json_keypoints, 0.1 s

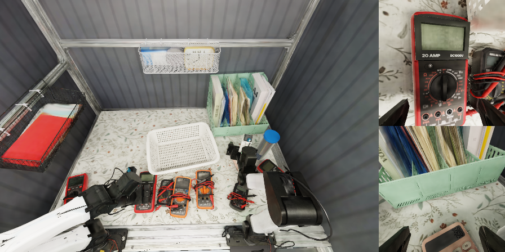R 390 -334 82, 92 -17 -36, -21 -98 -8, 87. L 157 157 62, 34 -22 -91, 3 -97 25, 87. Camera -52 -58 798, 63 -1 -77, -2 -100 0
{"right": {"points": [280.2, -314.3, 125.8, 401.2, -282.1, 86.2, 379.2, -386.3, 78.1]}, "left": {"points": [116.5, 184.3, 171.8, 158.6, 105.7, 75.4, 155.4, 209.1, 48.8]}}

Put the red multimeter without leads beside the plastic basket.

{"right": {"points": [280.2, -314.3, 125.8, 401.2, -282.1, 86.3, 379.2, -386.3, 78.2]}, "left": {"points": [115.4, 185.5, 170.8, 157.7, 107.8, 73.7, 154.0, 211.4, 47.9]}}
